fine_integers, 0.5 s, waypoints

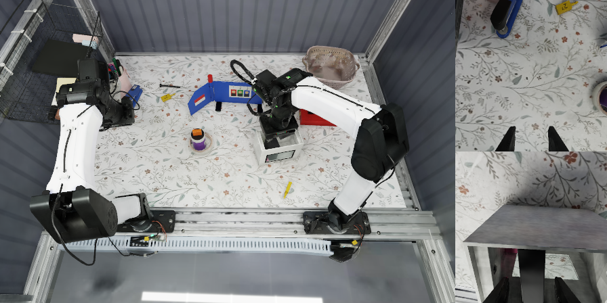R 246 -112 117, 1 1 -100, 25 -97 0, 40. L 257 344 202, 42 6 -91, 14 -99 0, 28. Camera -196 23 840, 47 2 -88, 1 -100 -1
24577,-11232,11728,-31112,-4013,-122,3952,25707,34410,20213,-30327,-2195,-6744,2782

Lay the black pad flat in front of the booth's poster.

24410,-11329,9289,-31029,-4433,-180,4042,25708,34433,20231,-30314,-2205,-6738,2774
